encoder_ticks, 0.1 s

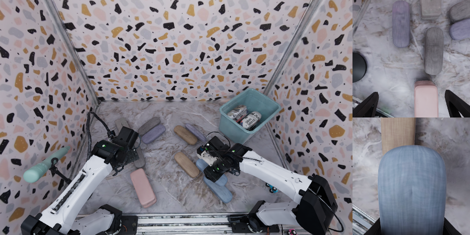R joints 41 77 56 -56 -1 -1, 191 -128 102, 15 15 -98, 68 -73 -1, 60. L joints -23 64 61 -71 -21 -47, 220 275 180, 39 22 -89, 46 -89 -2, 93. Camera -130 58 878, 64 -3 -77, -2 -100 2
2518,2926,2680,1406,2031,2032,60,1790,2778,2746,1243,1805,1517,93

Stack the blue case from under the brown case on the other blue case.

2524,2764,2578,1360,2049,2082,19,1790,2778,2746,1243,1805,1517,94
